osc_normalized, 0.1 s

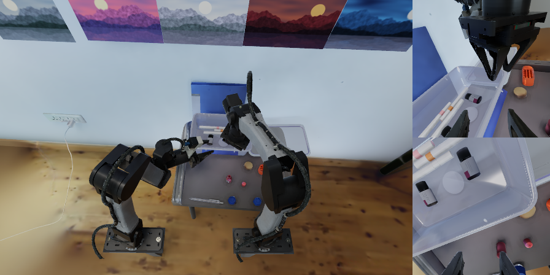R 330 -134 135, 14 1 -99, -50 -86 -8, 38. L 317 -35 139, 40 -91 -8, -91 -39 -15, 43. Camera -116 -32 913, 52 1 -85, 1 -100 0

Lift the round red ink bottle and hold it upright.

[-0.108, 0.032, -0.056, 0.013, 0.045, -0.186, 0.30, 0.000, 0.000, 0.000, 0.000, 0.000, 0.000, 0.05]
